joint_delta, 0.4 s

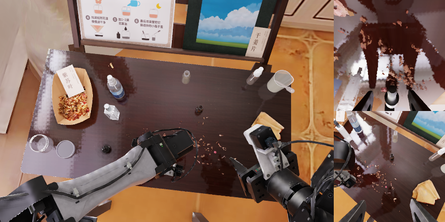R joints -22 60 60 -64 -36 -52, 248 -217 208, 53 43 -73, 62 -78 -1, 66. L joints -50 110 70 -62 -13 46, 214 41 15, 5 32 -95, -99 13 -1, 51. Camera 179 -53 760, 24 3 -97, 14 -99 0

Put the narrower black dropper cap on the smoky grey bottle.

R500500500500500500501 L500502502487497500482
